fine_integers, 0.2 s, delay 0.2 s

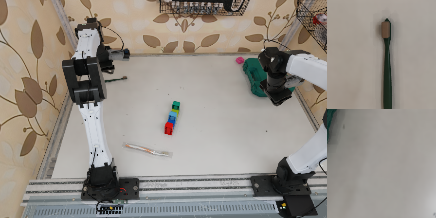R 319 -348 123, 12 -41 -90, -96 -28 0, 58. L 527 359 119, 31 -9 -95, -94 -18 -29, 59. Camera -175 122 748, 58 -1 -81, -2 -100 0
31855,-34752,12279,22629,-17018,5077,5818,52736,35882,11864,-22729,19213,-4421,5910

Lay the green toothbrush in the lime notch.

31850,-34768,12281,22625,-17016,5081,5890,53021,35588,9913,-23004,19555,-4512,6022
